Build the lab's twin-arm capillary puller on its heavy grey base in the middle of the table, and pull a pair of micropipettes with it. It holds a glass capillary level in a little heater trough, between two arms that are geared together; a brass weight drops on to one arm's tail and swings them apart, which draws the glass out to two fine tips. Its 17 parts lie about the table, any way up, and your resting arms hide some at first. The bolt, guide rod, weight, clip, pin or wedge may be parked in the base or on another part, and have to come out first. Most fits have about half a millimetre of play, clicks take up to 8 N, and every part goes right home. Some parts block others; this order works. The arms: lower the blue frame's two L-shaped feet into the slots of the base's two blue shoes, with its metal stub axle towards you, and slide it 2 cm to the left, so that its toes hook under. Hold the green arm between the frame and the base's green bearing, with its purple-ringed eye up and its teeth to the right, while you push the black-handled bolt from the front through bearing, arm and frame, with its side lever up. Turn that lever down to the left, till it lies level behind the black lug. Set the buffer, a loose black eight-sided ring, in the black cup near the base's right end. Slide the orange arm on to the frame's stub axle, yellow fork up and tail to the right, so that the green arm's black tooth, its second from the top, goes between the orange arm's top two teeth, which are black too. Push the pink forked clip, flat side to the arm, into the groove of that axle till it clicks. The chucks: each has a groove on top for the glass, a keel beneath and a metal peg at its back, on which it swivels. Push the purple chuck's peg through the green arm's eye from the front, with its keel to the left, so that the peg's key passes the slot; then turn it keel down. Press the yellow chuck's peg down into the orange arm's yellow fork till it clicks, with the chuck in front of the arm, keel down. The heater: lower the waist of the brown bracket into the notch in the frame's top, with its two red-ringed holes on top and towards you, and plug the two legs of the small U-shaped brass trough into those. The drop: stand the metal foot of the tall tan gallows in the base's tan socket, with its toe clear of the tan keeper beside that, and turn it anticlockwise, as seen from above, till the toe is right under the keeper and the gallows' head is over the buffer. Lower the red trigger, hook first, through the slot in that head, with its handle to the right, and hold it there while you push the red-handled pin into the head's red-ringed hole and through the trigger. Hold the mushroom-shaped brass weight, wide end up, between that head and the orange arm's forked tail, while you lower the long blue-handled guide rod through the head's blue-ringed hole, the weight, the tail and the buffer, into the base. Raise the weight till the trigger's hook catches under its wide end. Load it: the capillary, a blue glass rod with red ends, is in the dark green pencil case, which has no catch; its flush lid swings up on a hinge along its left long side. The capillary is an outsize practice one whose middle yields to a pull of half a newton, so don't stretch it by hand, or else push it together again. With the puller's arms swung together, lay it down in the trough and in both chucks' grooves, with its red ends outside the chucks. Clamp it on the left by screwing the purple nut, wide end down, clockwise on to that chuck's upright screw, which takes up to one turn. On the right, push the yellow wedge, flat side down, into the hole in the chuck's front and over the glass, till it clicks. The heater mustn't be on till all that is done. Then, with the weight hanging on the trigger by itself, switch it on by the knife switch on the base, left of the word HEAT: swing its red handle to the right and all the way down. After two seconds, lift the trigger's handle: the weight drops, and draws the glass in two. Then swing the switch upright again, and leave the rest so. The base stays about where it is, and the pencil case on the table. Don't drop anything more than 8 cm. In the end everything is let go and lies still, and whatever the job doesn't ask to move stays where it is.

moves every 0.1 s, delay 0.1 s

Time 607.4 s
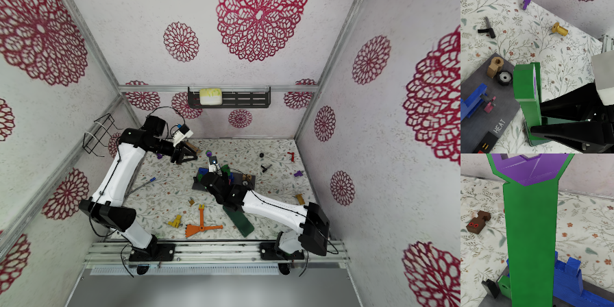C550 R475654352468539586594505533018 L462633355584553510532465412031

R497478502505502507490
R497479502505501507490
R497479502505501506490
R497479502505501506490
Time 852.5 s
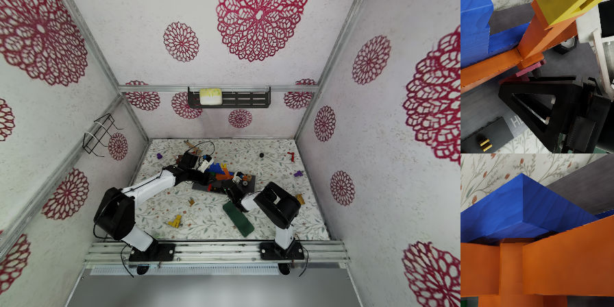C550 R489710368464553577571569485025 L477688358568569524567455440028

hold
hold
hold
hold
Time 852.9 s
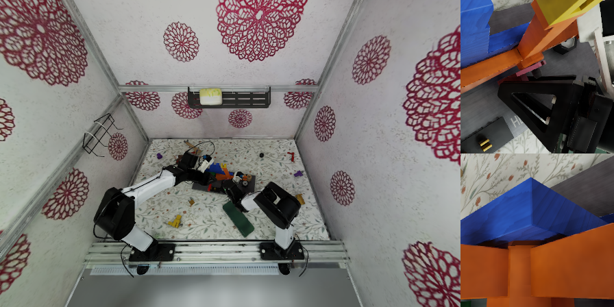C550 R488710368464552577570570486025 L477688358568569524567455440028

hold
R505494492
R509487483
R513482475
R516485470498501497500
R518487471496501496500
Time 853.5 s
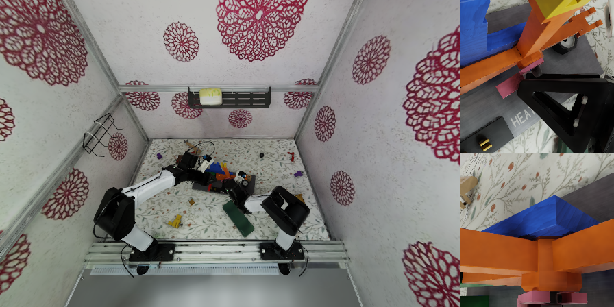C550 R491701364463548580569572488025 L477688358568569524567455440028

R523488474495503494500
R532489476492504491500
R538490475491505489500
R546487475489506486500
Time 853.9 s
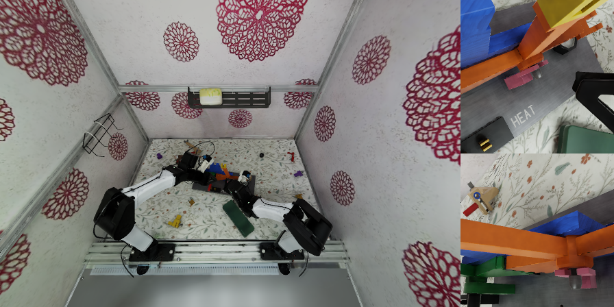C550 R497688358465546581568573488025 L477688358568569524567455440028

R552483476488507484500
R558479482487508482504
R562476487486508482500
R566482494485508480515
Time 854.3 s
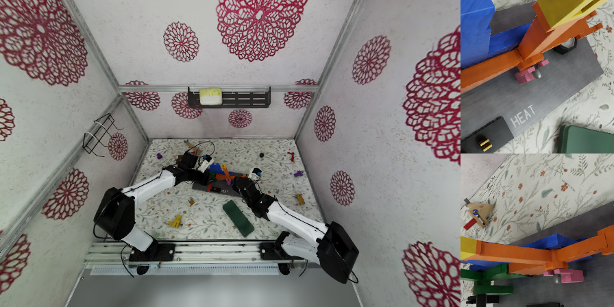C550 R512673355475550583571568480028 L477688358568569524567455440028

R566488498483507478513
R555499503482505480516
R544506507483502482510
R536511510483501484505
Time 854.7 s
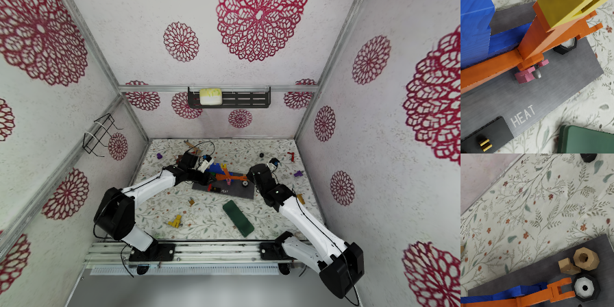C550 R530663359492557582576557468048 L477688358568569524567455440028

R523515506485499488500
R519513512488499490509
R519512518489500491509
R524511527489502490505
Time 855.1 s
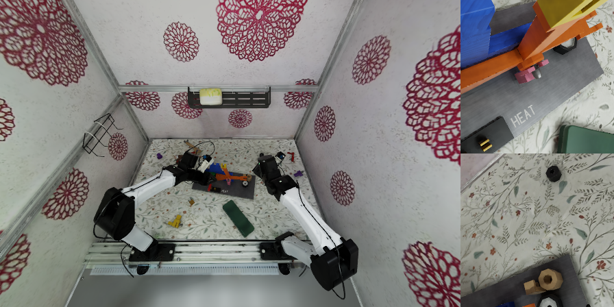C550 R540664364503564576580544460057 L477688358568569524567455440028

R517510521491500493500
R513513523492500493500
R512516526492501493500
R514519535492503492500
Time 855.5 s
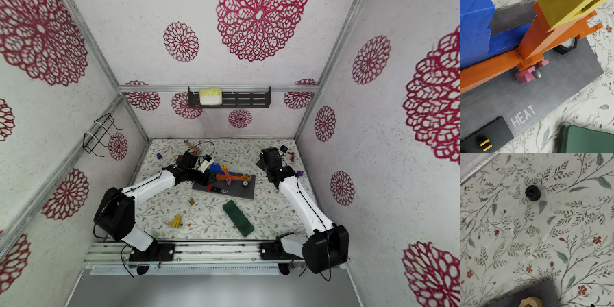C550 R547666374512568572582534454059 L477688358568569524567455440028

R512516528493502494500
R511517529495503493500
R509517532496504493500
R509521540496505492500
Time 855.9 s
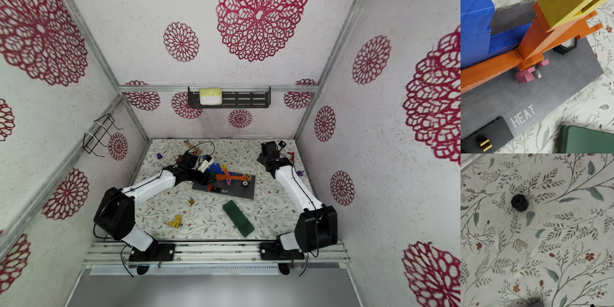C550 R550670383519571568582527449059 L477688358568569524567455440028

R508520531496504494500
R506523529496505494500
R504523530496505493500
R501528537496505492500
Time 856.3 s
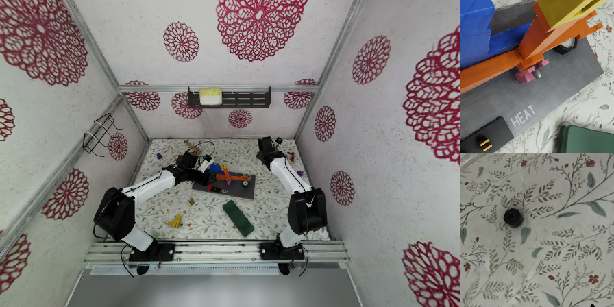C550 R551676392525572565581521446059 L477688358568569524567455440028

R500527528496504494500
R498530524495505494500
R495530525496505494500
R491533531496505493500
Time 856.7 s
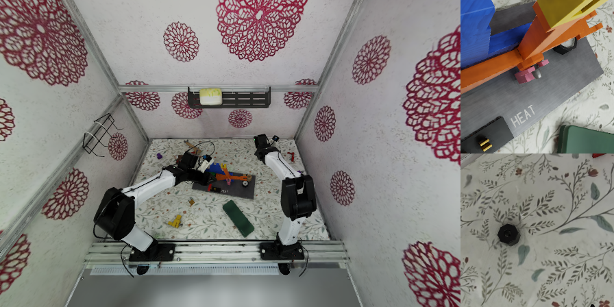C550 R552682402532572562580514442059 L477688358568569524567455440028

R492532521495504495500
R492534516495505495500
R493530514496505496500
R491529515496505495500
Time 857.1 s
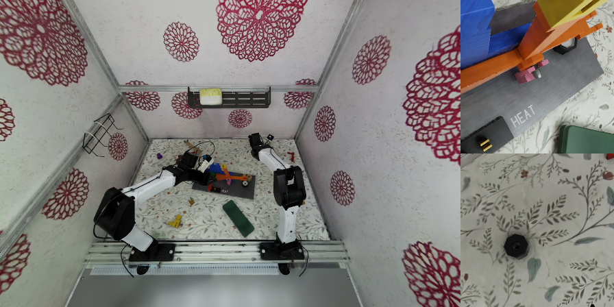C550 R549690410537571560579510439059 L477688358568569524567455440028

R492531511495504496500
R494530506494504496500
R495527503494503496500
R496524501494503496500
